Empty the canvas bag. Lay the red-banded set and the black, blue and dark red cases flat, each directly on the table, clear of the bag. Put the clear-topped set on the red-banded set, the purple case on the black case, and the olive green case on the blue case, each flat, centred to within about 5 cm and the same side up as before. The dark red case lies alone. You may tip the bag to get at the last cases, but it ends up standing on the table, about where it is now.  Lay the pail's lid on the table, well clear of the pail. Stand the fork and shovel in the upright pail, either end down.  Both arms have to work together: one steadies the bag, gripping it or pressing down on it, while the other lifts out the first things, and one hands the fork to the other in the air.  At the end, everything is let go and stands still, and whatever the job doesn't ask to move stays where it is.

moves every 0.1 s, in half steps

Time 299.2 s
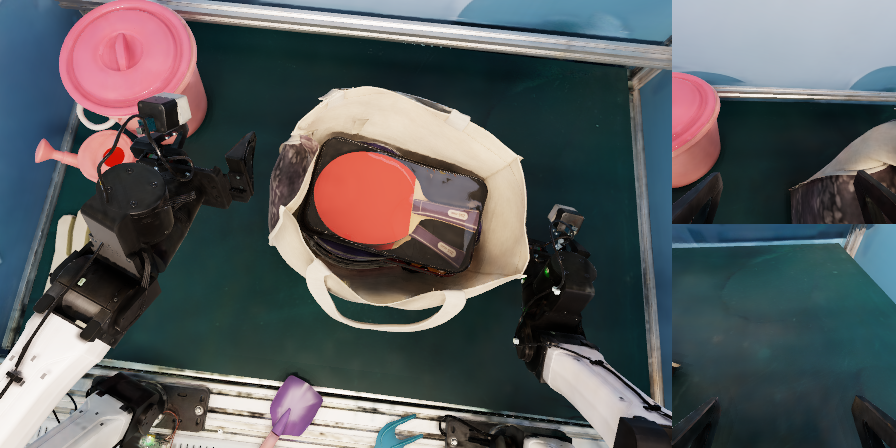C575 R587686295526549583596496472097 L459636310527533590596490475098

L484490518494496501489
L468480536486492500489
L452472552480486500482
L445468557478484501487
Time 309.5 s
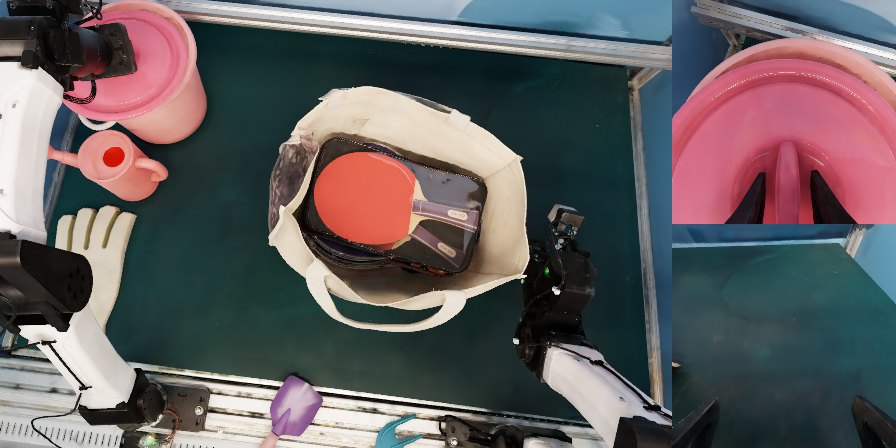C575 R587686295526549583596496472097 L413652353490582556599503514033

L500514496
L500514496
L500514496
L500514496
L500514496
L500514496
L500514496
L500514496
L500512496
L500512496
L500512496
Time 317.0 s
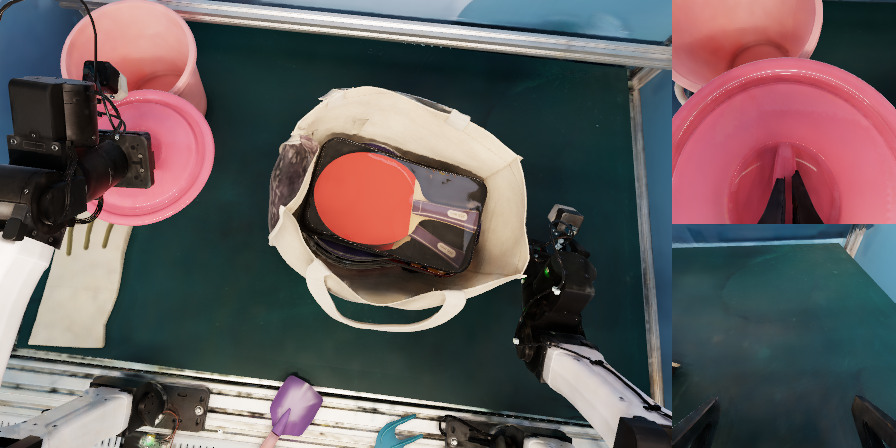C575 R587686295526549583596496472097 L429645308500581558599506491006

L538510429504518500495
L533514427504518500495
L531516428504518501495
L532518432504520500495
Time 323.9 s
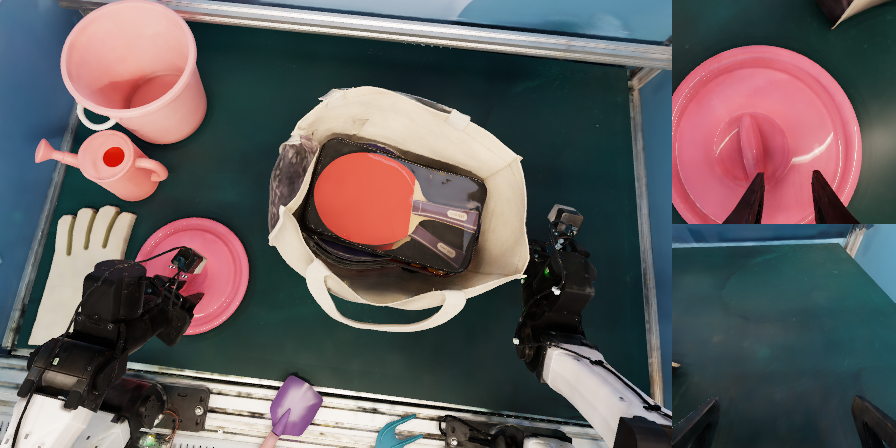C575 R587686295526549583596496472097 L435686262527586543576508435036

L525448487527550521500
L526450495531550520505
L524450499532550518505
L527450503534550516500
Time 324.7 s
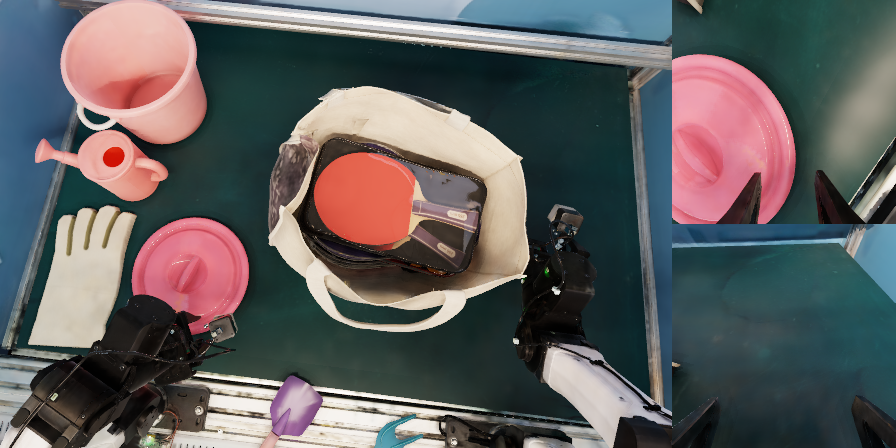C575 R587686295526549583596496472097 L438686248529591529527522406040

L535448508535548506500
L537448510535548504505
L539448509535548504505
L541448509534548500500
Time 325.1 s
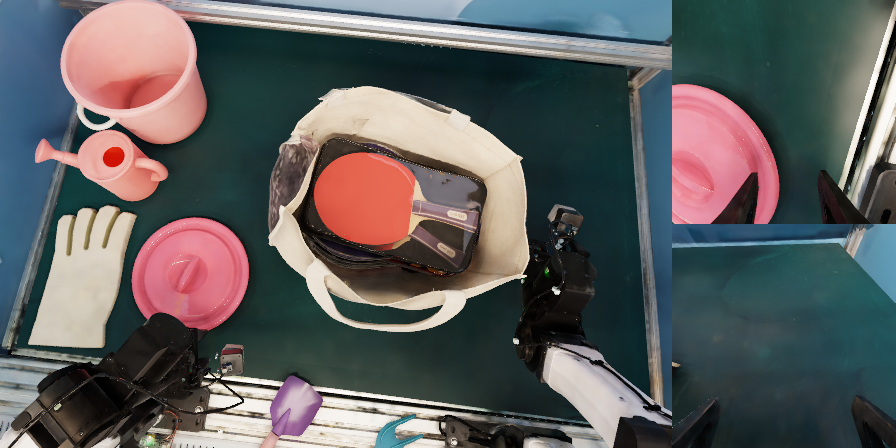C575 R587686295526549583596496472097 L439686244528593524497526403045

L545448507532548498500
L547448506532546496500
L547448502530548496500
L546452500528548497505
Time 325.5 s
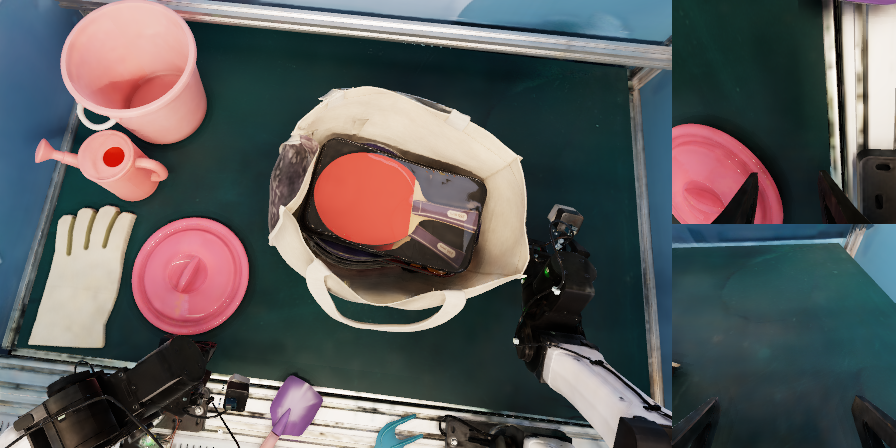C575 R587686295526549583596496472097 L442684240529593521469530410046

L546456496526546497505
L547458492526548497500
L549458490524548495500
L551456488524548495500
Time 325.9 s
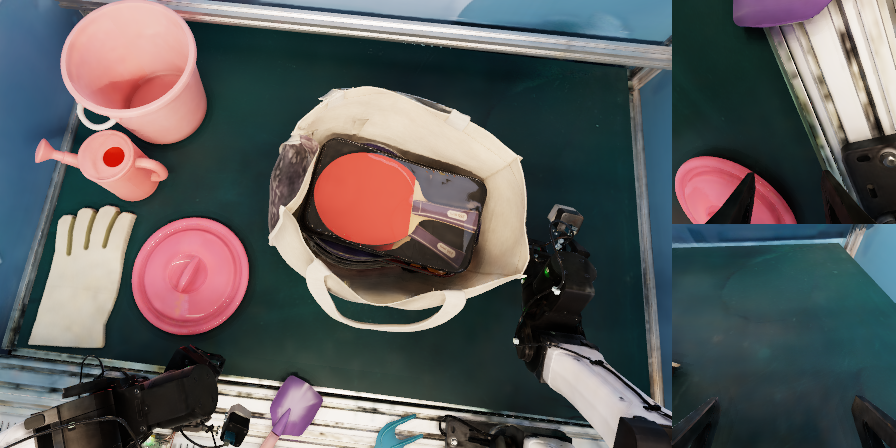C575 R587686295526549583596496472097 L444684237528594518446531422049

L553456485521548493500
L556458481519548492500
L560458479517546490500
L565458474517548488500
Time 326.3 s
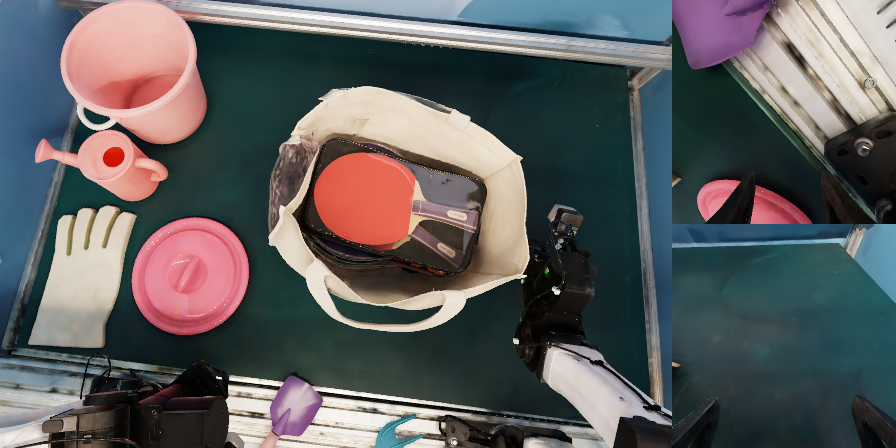C575 R587686295526549583596496472097 L446683232523596514422527444049

L571456469514548484500
L574458463512548482500
L575458458510548483500
L577460452508550483500
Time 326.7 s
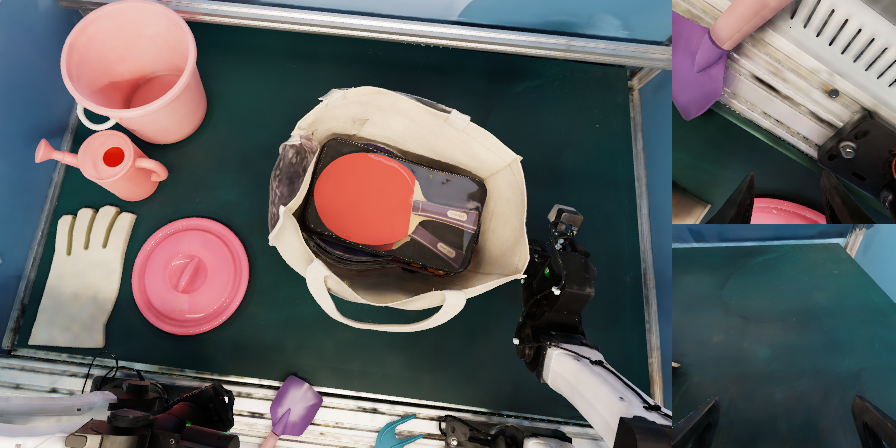C575 R587686295526549583596496472097 L449682226518598512407521469049

L578460448506550481500
L578462444504550481500
L577464440504550481500
L575466436502550482500
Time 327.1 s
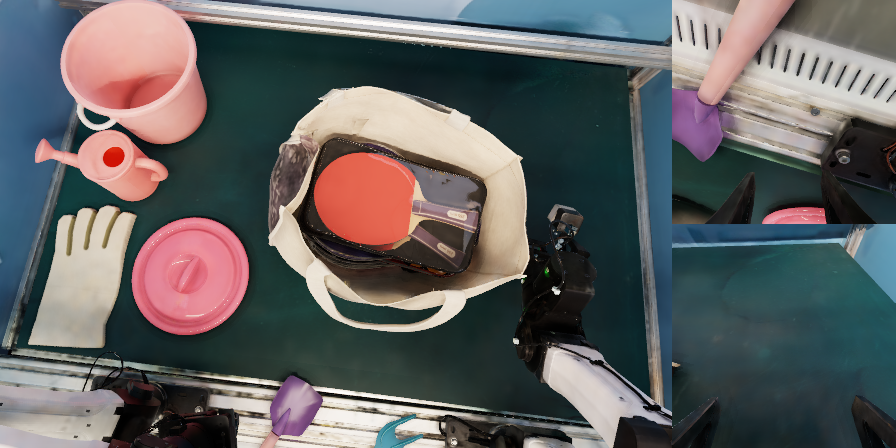C575 R587686295526549583596496472097 L453682220514598511401514496049

L575468434502552484500
L570470431500550484500
L568472429498552486500
L566474427498552486500
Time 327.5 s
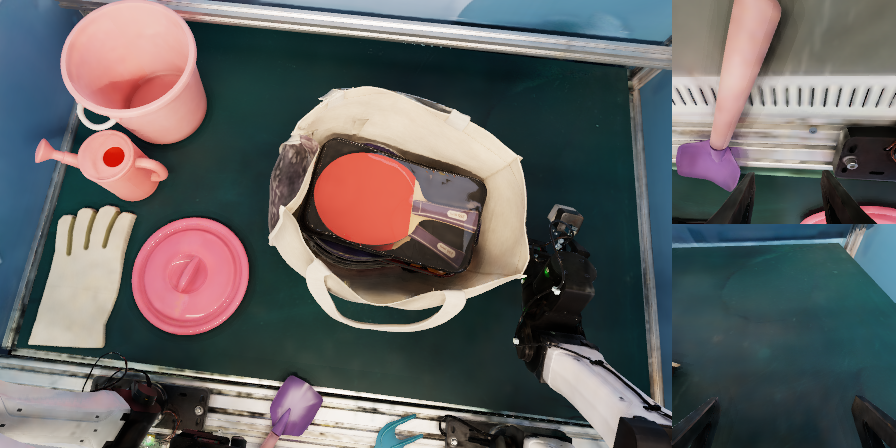C575 R587686295526549583596496472097 L456682213509599513403506522049

L564476428499550488500
L559474440494538485500
L554480445494532485500
L548484448494530487500
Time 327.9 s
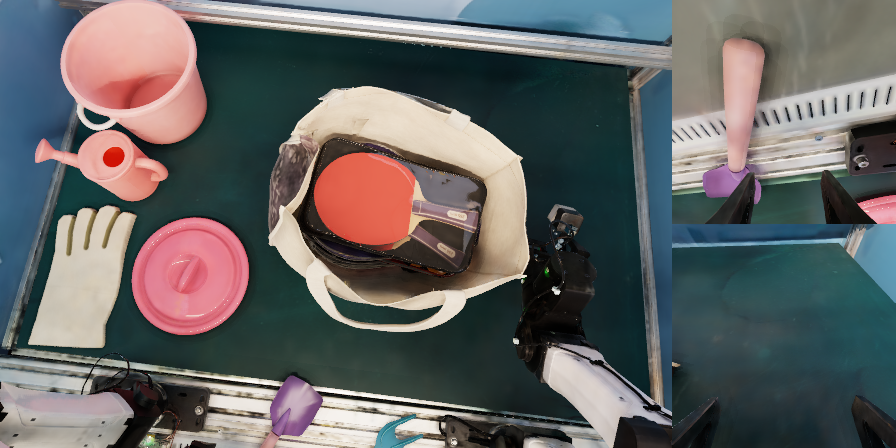C575 R587686295526549583596496472097 L458682208506599515409500541049

L546488446495530489500
L548486452492522487500
L549484454492520485500
L548486452492520485500
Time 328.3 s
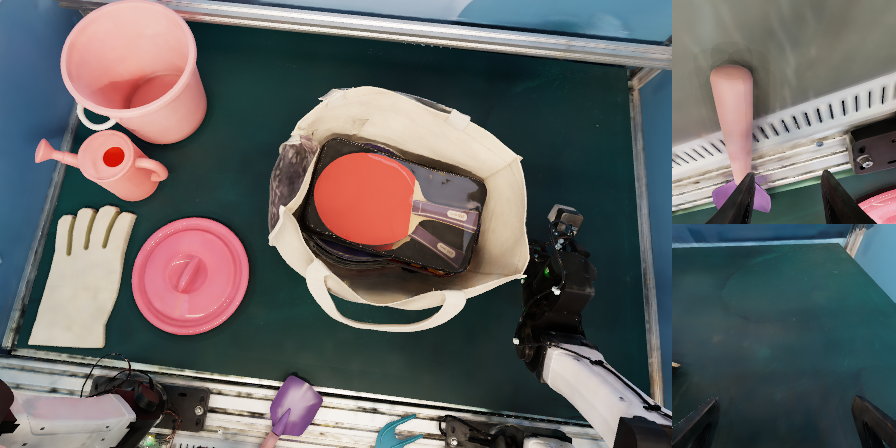C575 R587686295526549583596496472097 L459684205503598517414494551049

L546488450492522487500
L546488452492522487500
L546488452490520487500
L547484456488516483500
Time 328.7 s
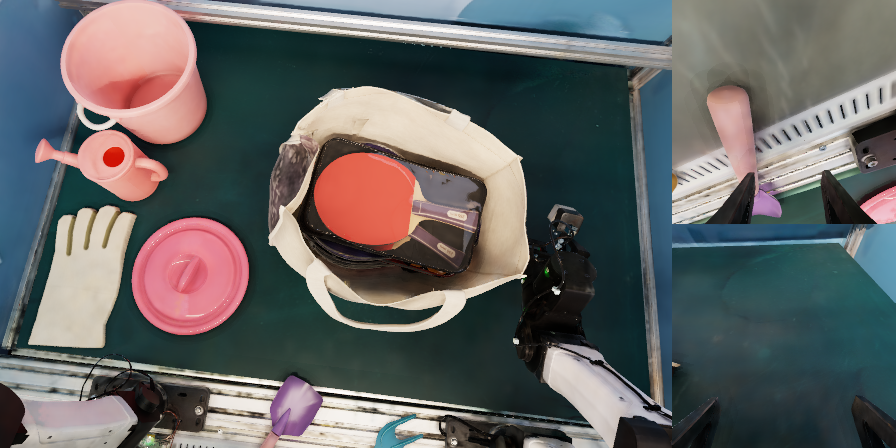C575 R587686295526549583596496472097 L459685203501598520419489557049

L547484460488510481500
L548482462486508482500
L548482462486506482500
L548482464486504482500
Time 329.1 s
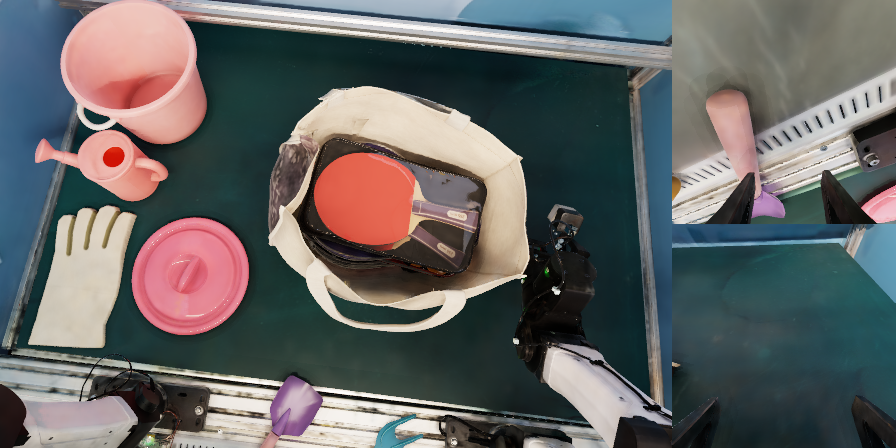C575 R587686295526549583596496472097 L459685202501598520421489560049

L548482464485504480500
L542486469488502481500
L530492478492502487500
L517496488495500493500
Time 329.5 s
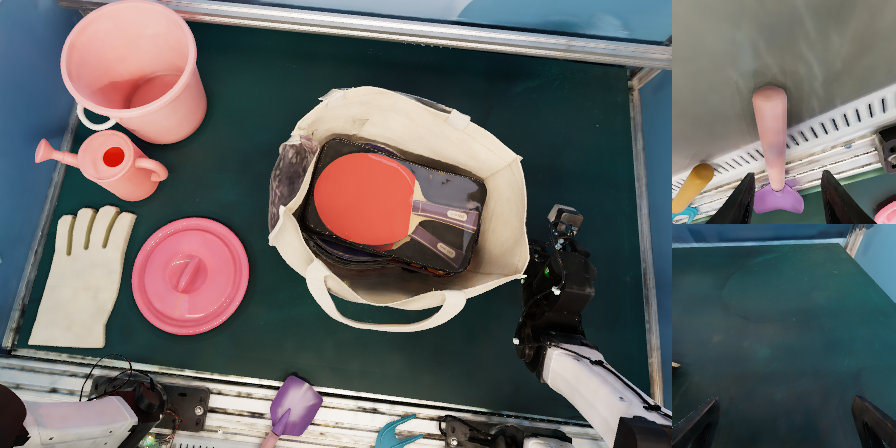C575 R587686295526549583596496472097 L464683198508599514421497561049

L509496493
hold
hold
hold
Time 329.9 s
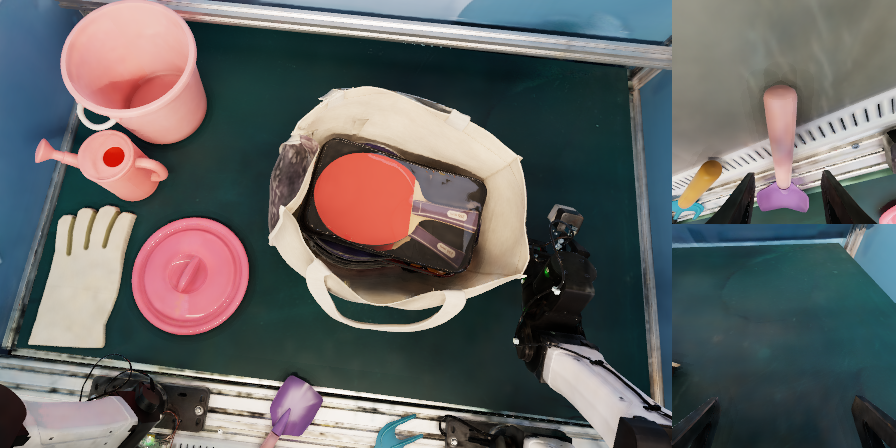C575 R587686295526549583596496472097 L465683198509599513421499562049

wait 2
L500520500
L504540498
L504552498
L502558500
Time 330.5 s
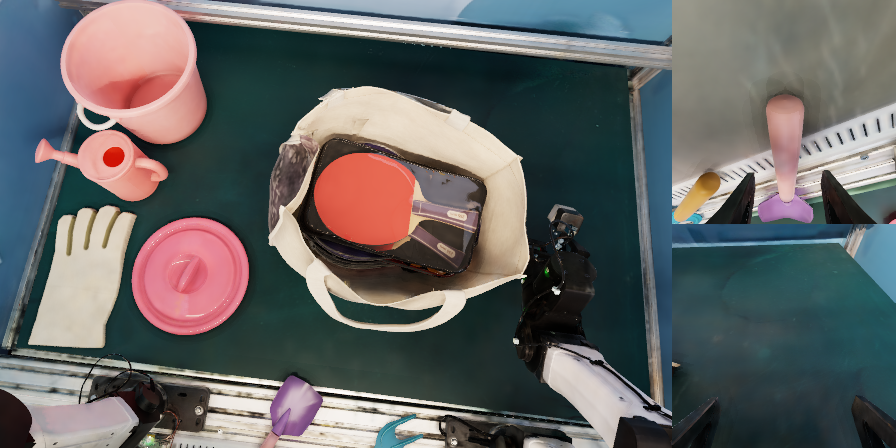C575 R587686295526549583596496472097 L465687197509599514421498562049

L502550498
L502542498
L500540500
L498538502
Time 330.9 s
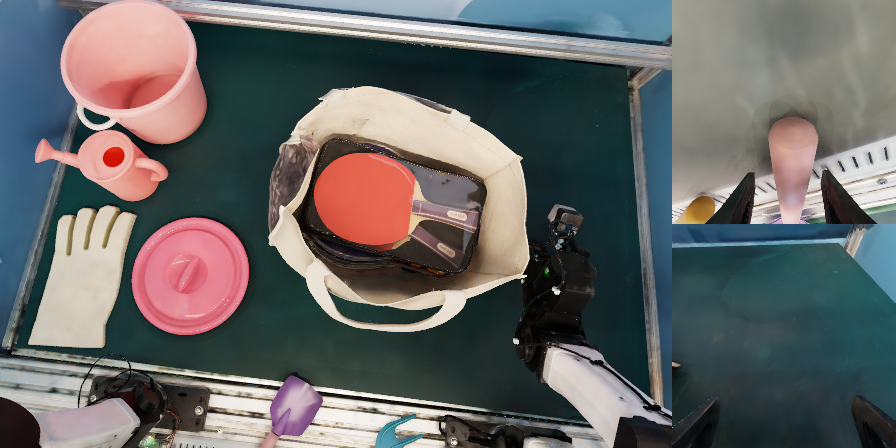C575 R587686295526549583596496472097 L466693196509599513421499562049

L497530504
L497520504
L495518505500498502460
L493518507502498502460
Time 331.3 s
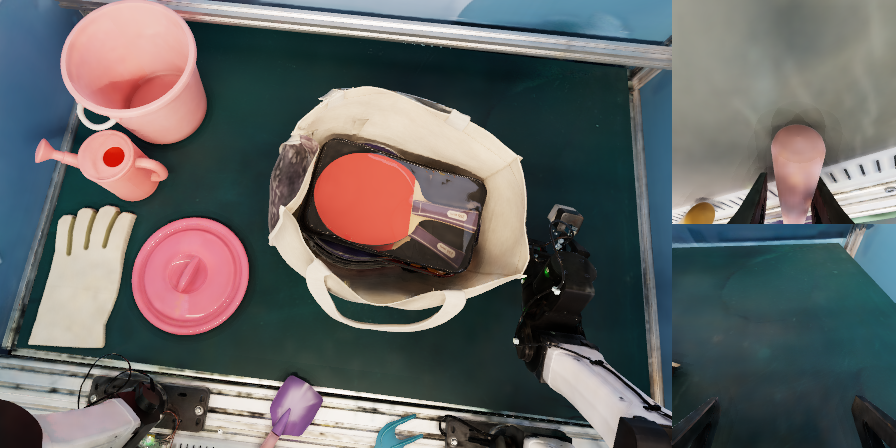C575 R587686295526549583596496472097 L466694196510599513421500562026

L493516507502498502469
L491516507502498504481
L489516507502498504481
L489516507502498504481
L489500507
L489482507
L491470507
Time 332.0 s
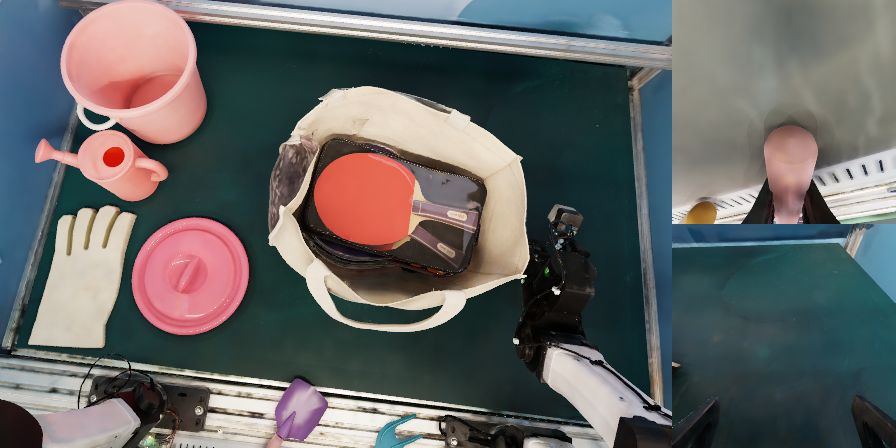C575 R587686295526549583596496472097 L467694196511599513421500562020

L491458507
L494458503
L498466500
L496476502
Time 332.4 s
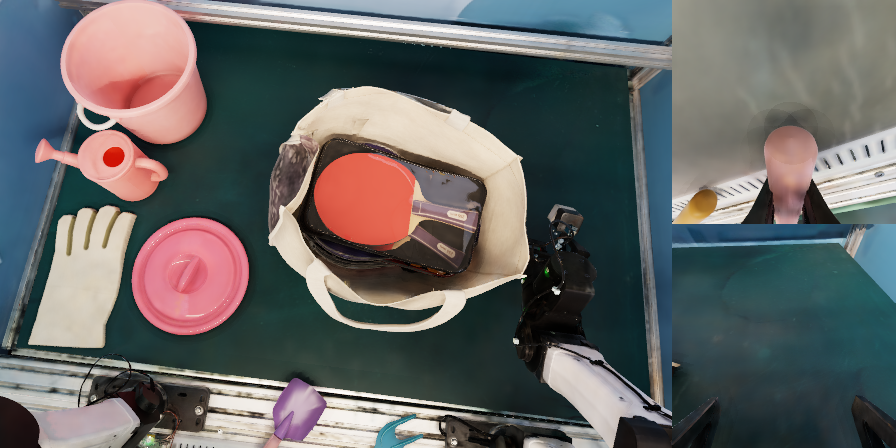C575 R587686295526549583596496472097 L466691197509598515421498562020

L496480502
L498480500
L500480500
L500484498
